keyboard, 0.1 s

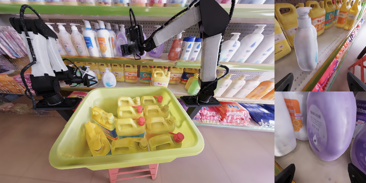R -73 112 658, -45 22 87, 88 -6 47, 90. L -371 347 607, 80 28 52, 55 -2 -83, 94. Camera 495, 1 61 79, 100 -2 0

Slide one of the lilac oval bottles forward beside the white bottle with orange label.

R> d4 f2 z4 L> x1
